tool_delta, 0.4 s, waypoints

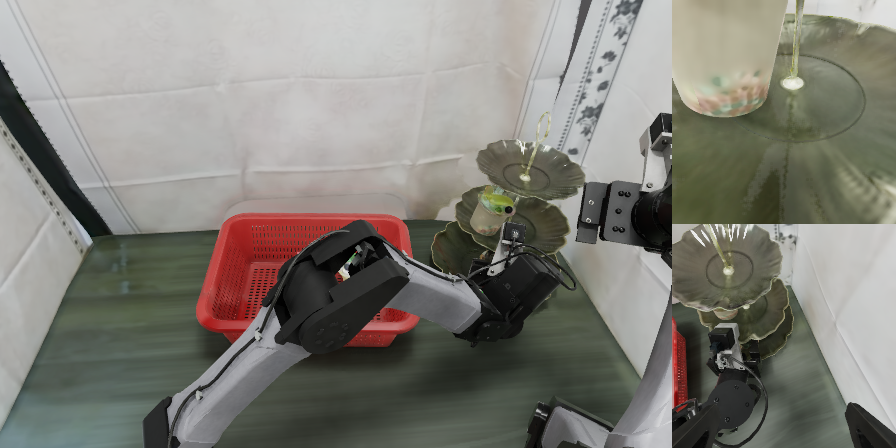R 354 361 416, 20 71 68, 96 0 -28, 92. L 295 594 571, 29 35 89, 95 -1 -30, 52. Camera 679, 0 65 76, 100 0 0

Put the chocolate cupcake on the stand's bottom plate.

R500500500 L491500507497497503459
